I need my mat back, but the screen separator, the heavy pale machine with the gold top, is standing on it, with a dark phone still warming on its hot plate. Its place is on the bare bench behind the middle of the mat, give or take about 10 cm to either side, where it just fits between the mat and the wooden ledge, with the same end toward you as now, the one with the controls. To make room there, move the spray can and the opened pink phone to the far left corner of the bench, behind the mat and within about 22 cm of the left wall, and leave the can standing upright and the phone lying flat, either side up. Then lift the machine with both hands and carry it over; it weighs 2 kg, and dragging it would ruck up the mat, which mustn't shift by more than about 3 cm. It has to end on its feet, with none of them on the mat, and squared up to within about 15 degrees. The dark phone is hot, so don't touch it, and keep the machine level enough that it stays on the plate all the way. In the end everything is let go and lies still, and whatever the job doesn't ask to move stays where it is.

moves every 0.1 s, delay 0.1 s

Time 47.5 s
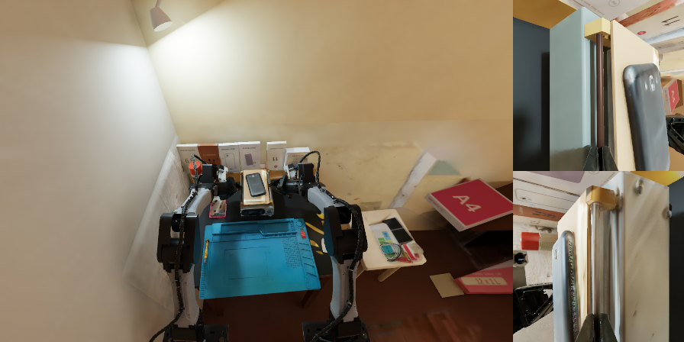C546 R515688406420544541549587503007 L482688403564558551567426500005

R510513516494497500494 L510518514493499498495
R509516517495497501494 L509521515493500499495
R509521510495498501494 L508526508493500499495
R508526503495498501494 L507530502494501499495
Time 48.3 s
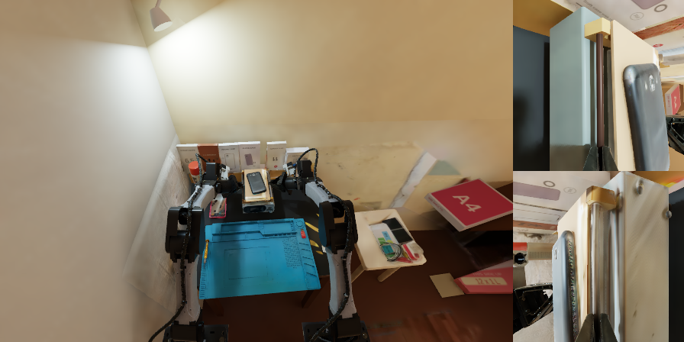C546 R515695413420546539550586501007 L483695410564559550566425504005

R510523495498498502494 L506528492497501499495
R510524494497498502494 L505529492496501499495
R510522494497498502494 L505527492496501499495
R510522494497498502494 L505527491496501499495
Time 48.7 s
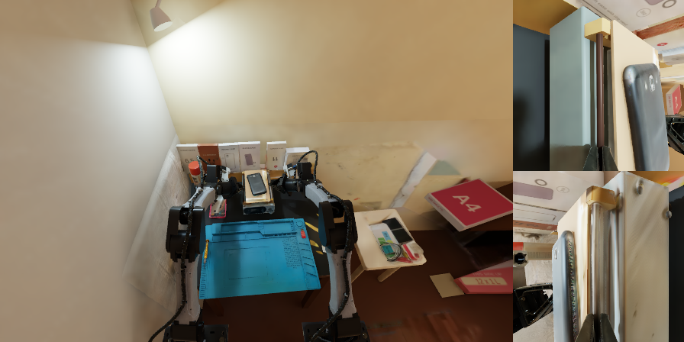C546 R516698413420545539550586502007 L483698410564558550566425503005

R510522493497498501494 L505527491496501499495
R510523493497498501494 L504528491496501499495
R510522493497498502494 L504526491496501500495
R510520494497498502494 L504525492496501500495
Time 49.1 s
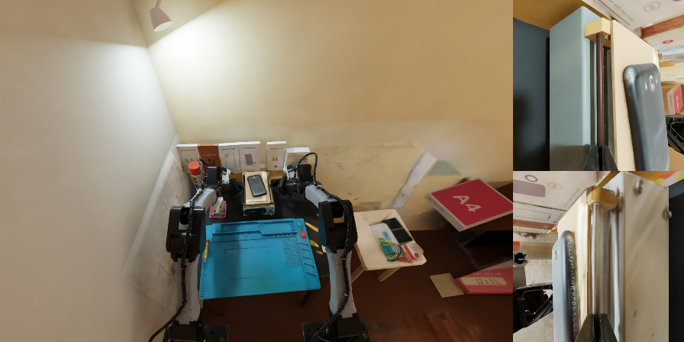C546 R516700413420545539550586502007 L483700410564558551566425503005

R510518494497498502494 L504523492496501500495
R509516495497498501494 L504521492496501499495
R509515494497498501494 L504520492496501499495
R509515494496498501494 L504520492496501499495
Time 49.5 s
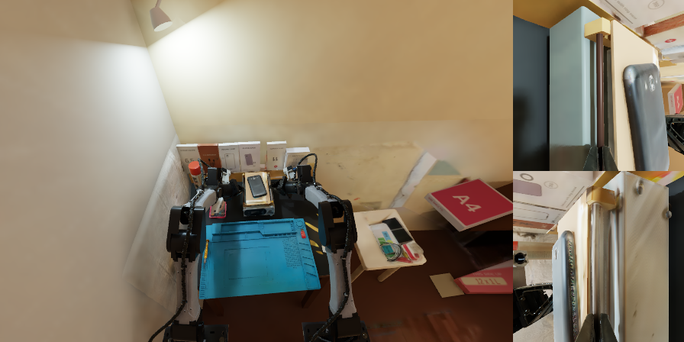C546 R516701413420545540550587503007 L484701410564558551566425503005

R508514494496498501494 L503519492495501500495
R507511495496498501494 L502517493495501500495
R506510495496499501494 L501517493495500500495
R505510495496499500494 L501517493495500501495
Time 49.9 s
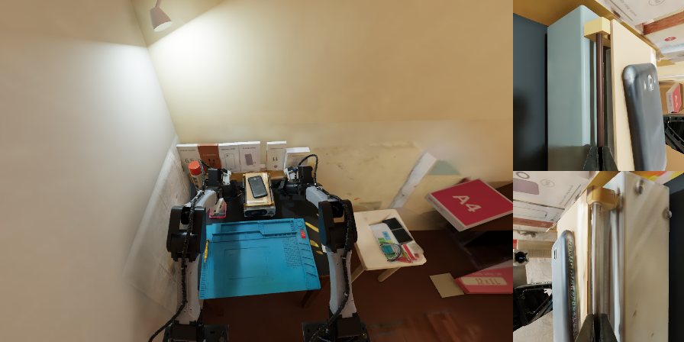C546 R517702413419544539549587504007 L484701409565557550565424502005

R505510495496499500494 L500517494495500501495
R504509496496500500494 L499517494495499502495
R504509496496500499494 L498517495495499503495
R503508496496501499494 L497517495495499503495
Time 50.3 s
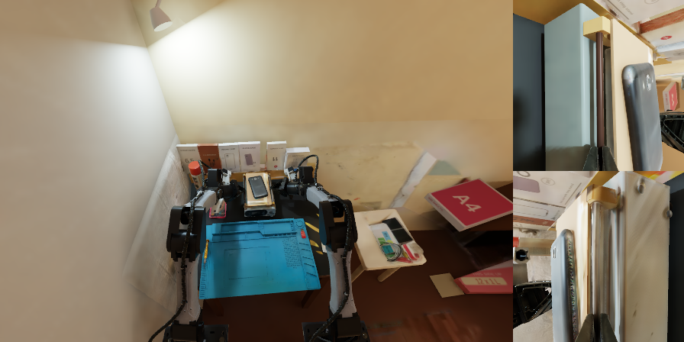C546 R517702412418543538548588505007 L485701409567555550564423501005

R503508496496501499494 L497517495495498503495
R503508496496501499494 L497517496495498503495
R503508496496501499494 L496517496495498503495
R503508496496501499494 L496516496495498503495
R503508496496501499494 L497516496495499503495
R503508496496501499494 L497516496495499503495
R503508496496501499494 L497515496496499503495
R503508496496501499494 L497515496496499503495
R503508496496501499494 L497515496496499503495
R503508496496501499494 L497515496496499503495
R503508496496501499494 L497514496496499502495
R503508496496501499494 L497514496496499502495
R503508496496501499494 L497514495496499502495
R503508496496501499494 L497514496496499502495
R503508496496501499494 L497514496496499502495
R503508496496501499494 L497514496496499502495
R503508496496501499494 L497514496496499502495
R505507498496501499494 L495509497496499502495
R508505500496501499494 L492505499496499502495
R511503500496501499494 L490502499496499502495
R514501500496501499494 L488500499496499503495
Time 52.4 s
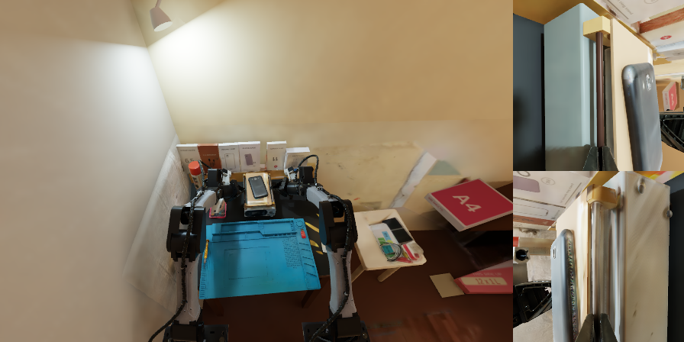C546 R517702412418543537548588505007 L485701409567556550564423501005

R516499500496501499514 L487497499496499502514
R519497501496502499508 L485495499496498502509
R522494501495502499506 L481491499497498501507
R507503490489501499500 L480481501
